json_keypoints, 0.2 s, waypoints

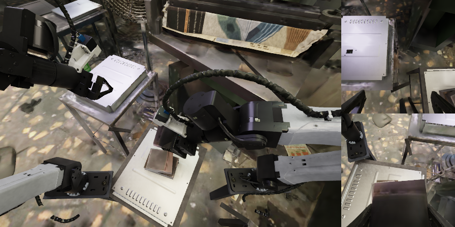R 103 0 148, 22 68 -70, 95 -31 0, 72. L 249 220 231, 54 -32 -78, -50 -87 1, 92. Camera -90 6 563, 56 -3 -83, -2 -100 1
{"right": {"points": [76.8, -80.8, 232.4, 59.7, 14.5, 147.9, 147.2, -13.9, 148.3]}, "left": {"points": [183.6, 258.4, 323.7, 220.6, 171.4, 231.0, 276.8, 268.3, 230.1]}}

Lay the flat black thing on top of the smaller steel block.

{"right": {"points": [67.5, -68.8, 201.6, 48.9, 23.6, 118.2, 122.9, 7.0, 117.8]}, "left": {"points": [183.6, 258.2, 323.7, 220.4, 171.0, 230.9, 277.0, 268.8, 230.2]}}
